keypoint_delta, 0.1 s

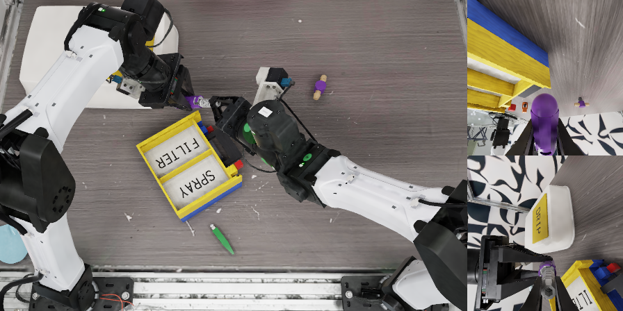R -40 686 342, -62 37 69, 47 88 -5, 14. L -103 712 363, 47 88 -8, 23 -4 97, 24. Camera 851, -2 94 33, 100 2 0

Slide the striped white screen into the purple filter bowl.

R499500502507511499493486501 L500500500495501477506499523
